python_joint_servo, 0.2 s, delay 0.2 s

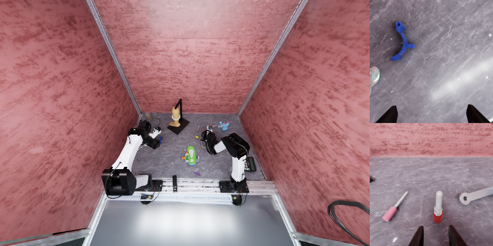R joints 25 118 40 59 23 7, 456 -166 60, 96 2 -28, 2 -100 1, 27. L joints 1 73 64 -66 11 31, 256 279 167, 26 -18 -95, -51 -86 2, 74. Camera -130 52 873, 64 0 -77, 1 -100 1
right.servo_j([0.436, 2.054, 0.702, 1.037, 0.399, 0.128])
right.gripper.move(0.027)
left.servo_j([0.018, 1.267, 1.115, -1.150, 0.191, 0.532])
left.gripper.move(0.074)

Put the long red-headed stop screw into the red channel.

right.servo_j([0.426, 2.072, 0.681, 1.109, 0.404, 0.126])
left.gripper.move(0.075)
